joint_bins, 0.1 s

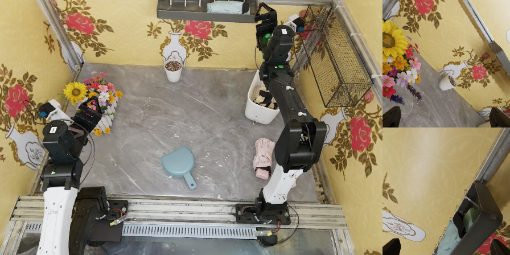R joints 5 103 96 15 0 70, 563 -258 438, 99 8 14, 16 -34 -93, 90. L joints 5 27 36 -17 5 -49, 252 312 303, 99 0 -14, 11 -64 76, 91. Camera -191 -14 927, 52 -1 -85, 2 -100 3

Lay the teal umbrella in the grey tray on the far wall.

128 126 125 129 128 128 255 128 128 128 128 128 128 255
